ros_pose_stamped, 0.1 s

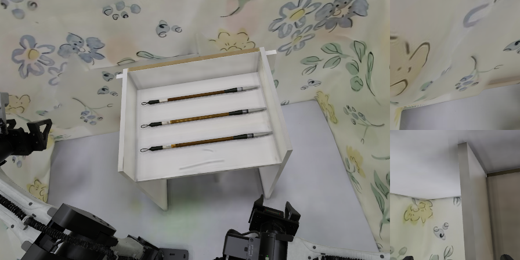R 157 -98 112, 79 -15 -59, 22 97 6, 62. L 275 500 320, 84 0 -54, 0 -100 0, 94. Camera -9 6 853, 45 14 -88, 7 -99 -12
right_pose: {position: {x: 0.1566, y: -0.0984, z: 0.1123}, orientation: {x: 0.113, y: 0.884, z: -0.026, w: 0.453}}
right_gripper: {position: 0.0616}
left_pose: {position: {x: 0.2747, y: 0.5002, z: 0.3198}, orientation: {x: 0.878, y: 0.000, z: 0.479, w: 0.003}}
left_gripper: {position: 0.0940}

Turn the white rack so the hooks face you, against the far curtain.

right_pose: {position: {x: 0.1589, y: -0.1030, z: 0.1164}, orientation: {x: 0.088, y: 0.876, z: -0.045, w: 0.472}}
right_gripper: {position: 0.0610}
left_pose: {position: {x: 0.2747, y: 0.5002, z: 0.3199}, orientation: {x: 0.878, y: 0.000, z: 0.479, w: 0.003}}
